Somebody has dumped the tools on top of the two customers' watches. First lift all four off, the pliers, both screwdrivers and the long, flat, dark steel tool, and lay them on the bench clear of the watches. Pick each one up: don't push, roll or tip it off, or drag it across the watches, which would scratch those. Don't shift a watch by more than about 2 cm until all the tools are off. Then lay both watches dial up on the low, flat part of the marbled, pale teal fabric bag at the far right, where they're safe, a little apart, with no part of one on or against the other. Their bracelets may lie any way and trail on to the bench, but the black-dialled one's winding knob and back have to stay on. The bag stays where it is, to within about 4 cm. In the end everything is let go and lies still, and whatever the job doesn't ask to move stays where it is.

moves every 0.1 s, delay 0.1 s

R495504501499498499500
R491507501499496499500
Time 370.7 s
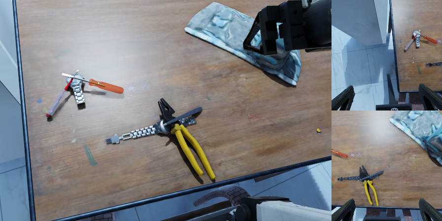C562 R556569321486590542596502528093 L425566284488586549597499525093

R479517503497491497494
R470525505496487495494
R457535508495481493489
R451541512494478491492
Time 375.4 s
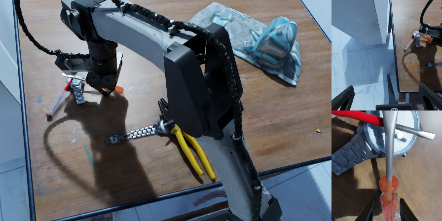C562 R483637334502600499510501599038 L425566284488586549597499525093

R501501502
R501500502
R500499502
hold
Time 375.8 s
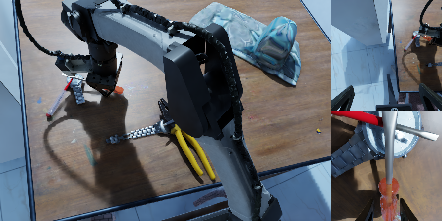C562 R483638334502600499510501599038 L425566284488586549597499525093

R500498500
R500498500
R500498500
R500497500
R500498500
R500498500
R500498500
R500498500
R500498500
R500498500
R500498500
R500498500
R500498500
R499497501
R499497501
R499497501
R499498501500499500462
R500498501500499500462
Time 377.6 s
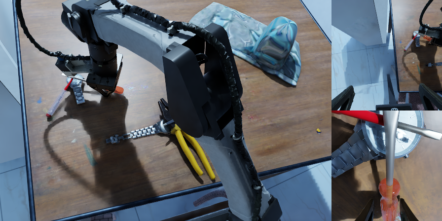C562 R483638334502600499510501599028 L425566284488586549597499525093

R500498500500499500482
R499498501501499500482
R499498501501500500482
R499498501
R500498501
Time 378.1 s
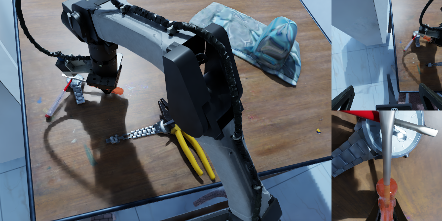C562 R484638334502600499510501600019 L425566284488586549597499525093

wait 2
R500494500
R500489500
R500477500
R500468500500500501490
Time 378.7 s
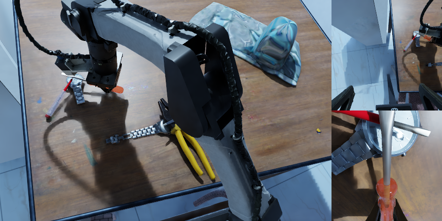C562 R483635334502600500509500600019 L425566284488586549597499525093

R505467494500493499490
R510471488499487497490
R518482478499476493490
R522491474500468492490
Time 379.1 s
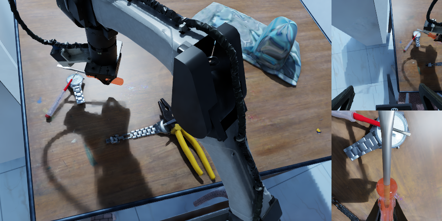C562 R484627334502600501503499600019 L425566284488586549597499525093

R524500469500461490490
R520504470501457491490
R514511478502460493490
R512517483503464494490
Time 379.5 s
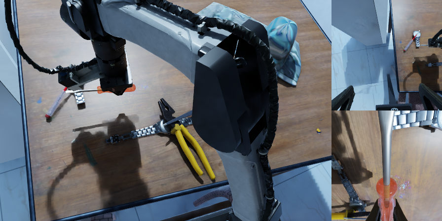C562 R493624325511599502469501595019 L425566284488586549597499525093

R506526491503474497490
R502533496502482498490
R497532501502490500490
R496530502502494501490
